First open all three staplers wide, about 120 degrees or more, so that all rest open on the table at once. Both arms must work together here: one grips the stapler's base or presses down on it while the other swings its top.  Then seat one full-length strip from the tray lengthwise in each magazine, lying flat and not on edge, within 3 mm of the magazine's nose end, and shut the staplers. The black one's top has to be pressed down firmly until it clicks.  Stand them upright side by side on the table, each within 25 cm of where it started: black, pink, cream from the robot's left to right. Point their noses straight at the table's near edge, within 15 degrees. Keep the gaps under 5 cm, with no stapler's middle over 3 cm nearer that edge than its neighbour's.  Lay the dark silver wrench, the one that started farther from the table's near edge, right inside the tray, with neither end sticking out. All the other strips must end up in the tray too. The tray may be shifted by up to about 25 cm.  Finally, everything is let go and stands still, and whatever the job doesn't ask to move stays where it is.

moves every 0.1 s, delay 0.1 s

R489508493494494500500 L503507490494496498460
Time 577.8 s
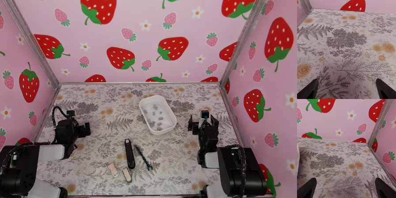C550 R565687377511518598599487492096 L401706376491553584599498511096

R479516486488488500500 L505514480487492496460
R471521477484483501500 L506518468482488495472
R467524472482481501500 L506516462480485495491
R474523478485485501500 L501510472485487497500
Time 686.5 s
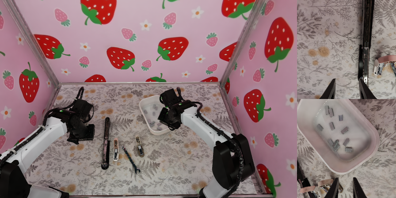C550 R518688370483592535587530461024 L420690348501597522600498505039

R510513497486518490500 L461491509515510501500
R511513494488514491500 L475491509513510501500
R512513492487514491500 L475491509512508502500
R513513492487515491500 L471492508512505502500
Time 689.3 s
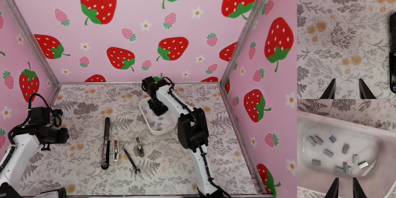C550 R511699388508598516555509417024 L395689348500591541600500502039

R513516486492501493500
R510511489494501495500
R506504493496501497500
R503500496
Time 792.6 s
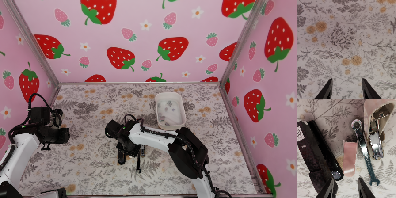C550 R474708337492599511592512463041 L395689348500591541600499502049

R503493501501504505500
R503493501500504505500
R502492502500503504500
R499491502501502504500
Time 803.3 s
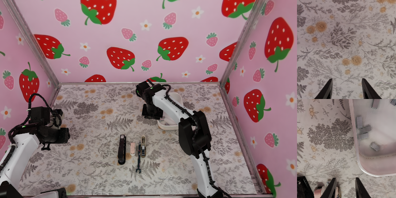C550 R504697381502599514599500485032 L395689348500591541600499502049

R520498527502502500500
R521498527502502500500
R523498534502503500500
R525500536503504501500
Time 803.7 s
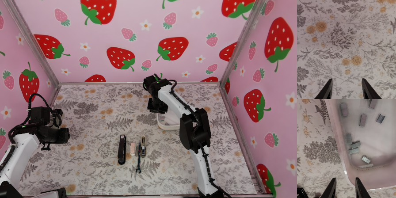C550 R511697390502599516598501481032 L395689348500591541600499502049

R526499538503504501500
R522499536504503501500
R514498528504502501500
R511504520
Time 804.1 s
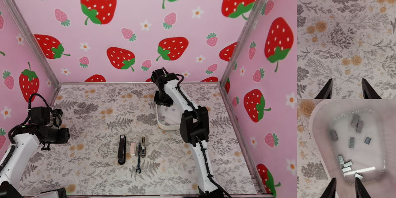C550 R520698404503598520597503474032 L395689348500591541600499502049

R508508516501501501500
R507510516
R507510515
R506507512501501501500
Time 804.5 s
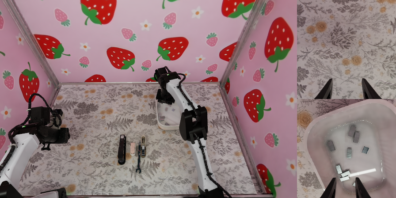C550 R522700407503598520596502473032 L395689348500591541600499502049

R504504511
R502502510
R502503510
R503504510
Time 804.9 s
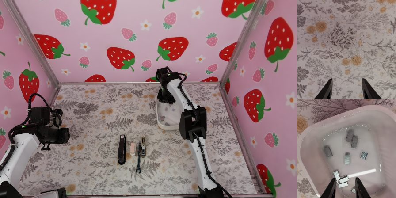C550 R524703410504598520596502472032 L395689348500591541600499502049

R503503509500501501500
R502502507
R501501504
hold
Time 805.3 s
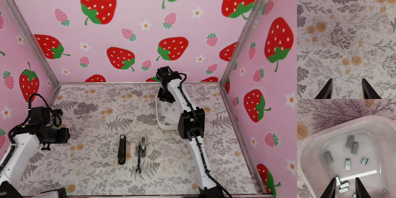C550 R525704413504598520596502472032 L395689348500591541600499502049

hold
R500499502
R500499503
R499499503
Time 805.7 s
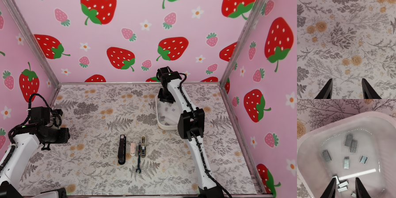C550 R525704412504598519596502471032 L395689348500591541600499502049

R499499503
R498500502
R498501501
hold
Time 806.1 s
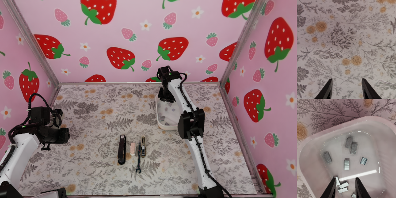C550 R525703413504598520596503471032 L395689348500591541600499502049

hold
hold
hold
R500513503499500500490
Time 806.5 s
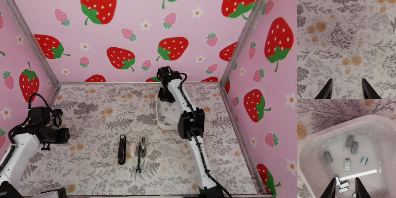C550 R525704413503598520596503471032 L395689348500591541600499502049

R500524505499501500490
R500530507500501500495
R500529507
R500522505500501500500
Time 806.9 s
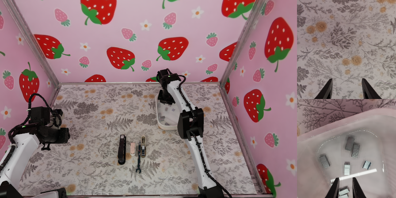C550 R525711413504599517596501471023 L395689348500591541600499502049

R500512505
R500512502500501500500
R501513498
R501506499
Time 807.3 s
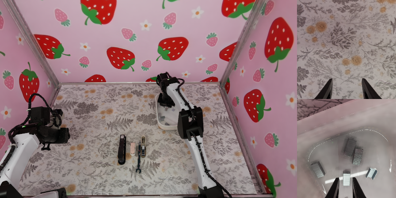C550 R525717413504599516596501471023 L395689348500591541600499502049

R501508498499501500500
R502505497
R501500500
R501502499
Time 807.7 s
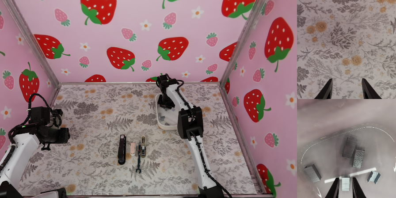C550 R525720413504599514596500471023 L395689348500591541600499502049

R501502498
R501499498
R501498499
R501498498
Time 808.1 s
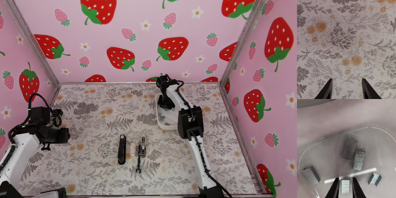C550 R525720413504599514596500471023 L395689348500591541600499502049

R501498498
R501498498
R501498499
R501498498
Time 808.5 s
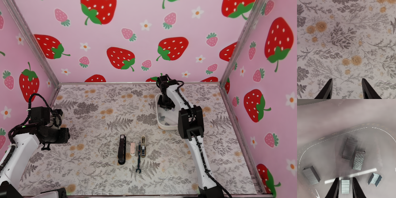C550 R525720413504599515596501471023 L395689348500591541600499502049

R501499498
R501499498
R501499498
R501499498
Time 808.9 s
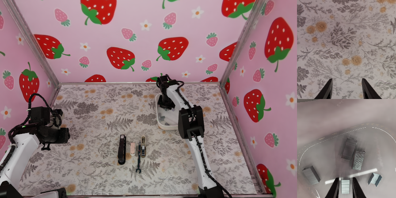C550 R525720413504599515595501470023 L395689348500591541600499502049

R501499499
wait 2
R500499500499500500486
R500498500499500500486
R499498501500499500494
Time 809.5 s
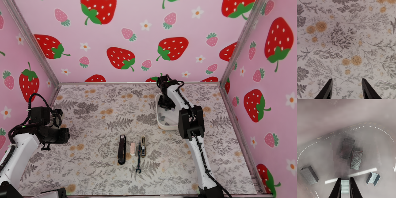C550 R526720411505599513595499470011 L395689348500591541600499502049

R497500504
R497503503
R497503503
R497480506505500501500
R497457510508501502500
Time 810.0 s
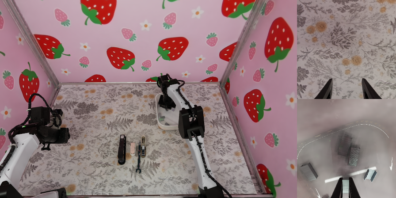C550 R526719412504599514595500470012 L395689348500591541600499502049

R492436512515500504500
R488421513521500505500
R486439491516498504500
R481451478513497504500
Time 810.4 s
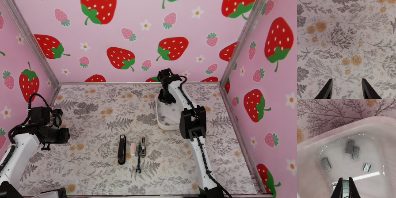C550 R525706414501597524595506470012 L395689348500591541600499502049

R479466468510496503500
R483476480509497502500
R484483480508498502500
R484486477508498502500
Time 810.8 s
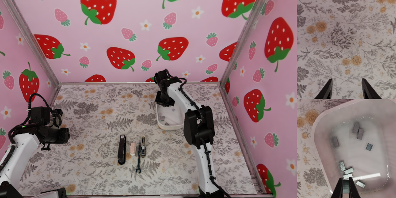C550 R518699403498596529597509476012 L395689348500591541600499502049

R484488466507498501500
R486483476508498502500
R484480478510498502500
R485482477510498502500
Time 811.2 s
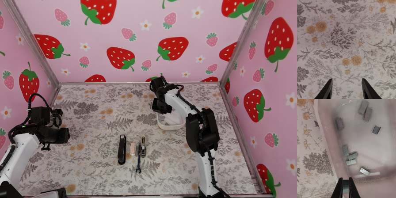C550 R513699392496596529597510480012 L395689348500591541600499502049

R486487467508498501500
R489487477508499501500
R487486477508499502500
R487488475509499502500
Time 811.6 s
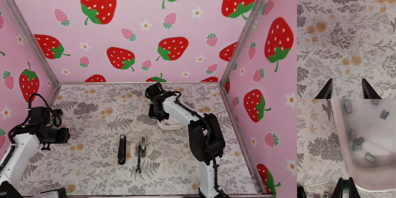C550 R508698382494595531598512485012 L395689348500591541600499502049

R487490466508499501500
R490488476508499501500
R488487478508499502500
R488489476508500502500
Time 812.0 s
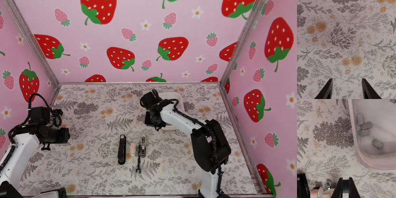C550 R503698372492594532599512489012 L395689348500591541600499502049

R488492467508499501500
R482490464509498502500
R478488466511497504500
R478487472512498506500
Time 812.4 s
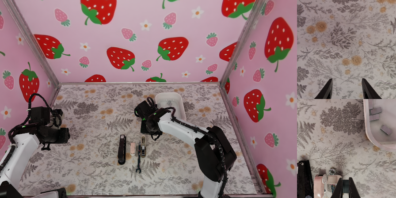C550 R498698361490593535599513494012 L395689348500591541600499502049

R480495473510498506500
R482502473509497505500
R483508473508496504500
R489504483507498504500
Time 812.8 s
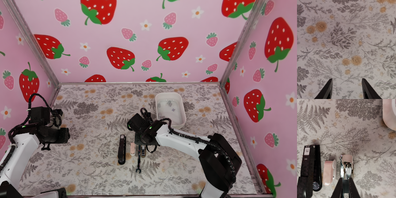C550 R490699349484591538599516502012 L395689348500591541600499502049

R496507493506500503500
R502508501506502502500
R506513501505503501500
R507514500504502500500
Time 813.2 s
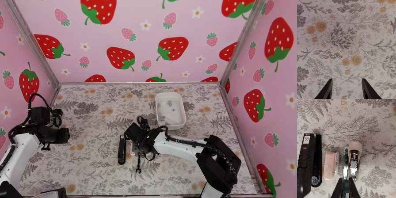C550 R488704344483591539598517505012 L395689348500591541600499502049

R506512501503502500500
R505511501503502499500
R505511501503502499500
R506513500502502498500
